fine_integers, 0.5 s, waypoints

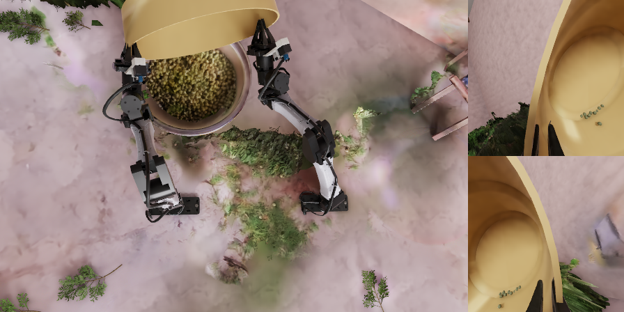R 570 11 378, 79 17 59, 43 -84 -32, 7. L 479 403 420, 85 -8 52, 15 -91 -38, 7. Camera 5 202 1283, 15 -10 -98, -2 -99 10
56995,1084,37834,-12125,1183,-22774,739,47946,40324,42019,-13465,3775,-24519,732

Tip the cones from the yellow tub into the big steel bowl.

56202,1091,38252,-10603,73,-23875,0,47032,40399,39875,-12612,3000,-25046,0
